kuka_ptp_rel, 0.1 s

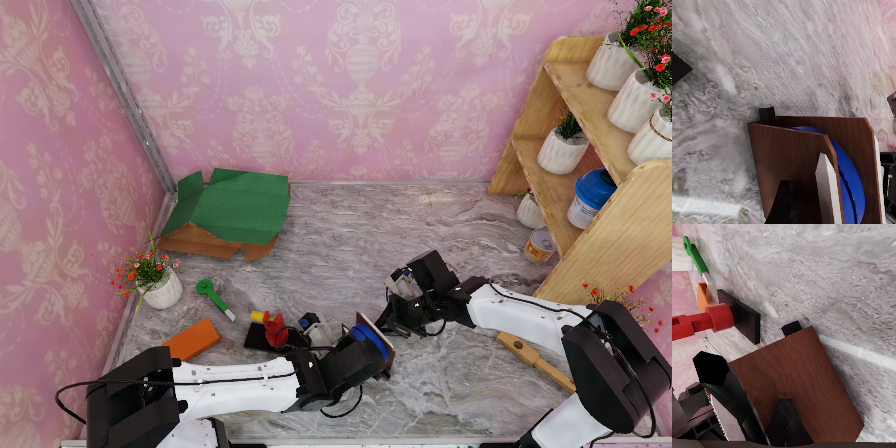R joints 35 92 51 -18 -37 45, 240 -17 83, -2 72 -70, -2 -70 -72, 0. L joints -68 81 39 -15 -31 -96, 201 39 81, 65 -26 -71, 39 -70 61, 0. Camera -117 69 891, 62 0 -78, 0 -100 0

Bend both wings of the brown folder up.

R: PTP_REL {A1 -1.21, A2 -0.18, A3 0.84, A4 -1.67, A5 -0.53, A6 -1.35}
L: PTP_REL {A1 -0.51, A2 -1.83, A3 0.31, A4 -2.34, A5 -0.32, A6 -0.86}
